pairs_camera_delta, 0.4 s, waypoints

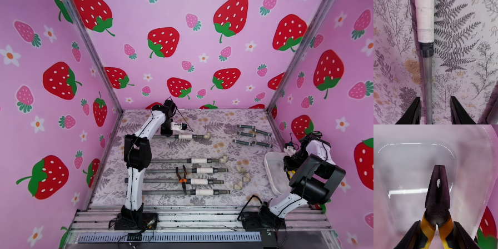R 554 241 850, 6 65 76, 100 0 -8, 43. L -116 52 987, -1 49 87, 0 87 -49, 38. Camera 894, -2 -64 -77

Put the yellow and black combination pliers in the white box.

R: position x=-4 y=+21 z=+26 rotation rx=-0.2 ry=-2.0 rz=+0.8 grip=-43 | L: position x=+0 y=+0 z=+0 rotation rx=-0.1 ry=+0.0 rz=+0.0 grip=-1
